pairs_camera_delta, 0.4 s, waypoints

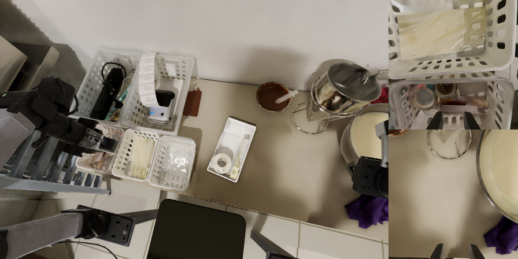R 366 87 431, 17 -6 98, 97 15 -16, 26. L -284 51 596, 28 39 88, -29 90 -31, 22. Camera 671, -10 -35 -93

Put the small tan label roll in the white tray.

R: position x=+0 y=+0 z=+0 grip=+1 | L: position x=+0 y=+3 z=+38 rotation rx=+2.0 ry=-0.5 rz=+0.0 grip=-1
